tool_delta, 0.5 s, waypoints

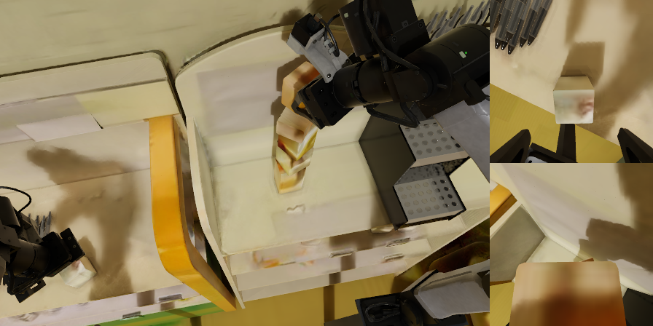R 85 430 359, -44 76 48, 74 0 68, 55. L -423 674 134, -8 99 9, 76 0 65, 89. Camera 777, -5 88 48, 100 5 0

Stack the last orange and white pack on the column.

R490501508499504500477 L500500500500500500501
